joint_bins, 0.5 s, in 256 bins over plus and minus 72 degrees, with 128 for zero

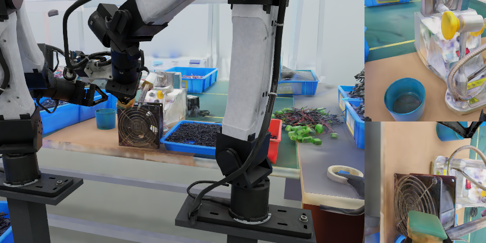R joints 66 87 61 -26 26 -43, 225 98 147, 63 34 -70, 74 4 67, 22. L joints 24 78 21 31 42 17, 347 263 114, 89 -33 -32, -34 -94 1, 92. Camera -499 -256 313, 92 26 -28, 27 -96 0

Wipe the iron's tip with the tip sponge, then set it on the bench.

128 128 128 128 128 128 0 128 128 128 128 128 128 254
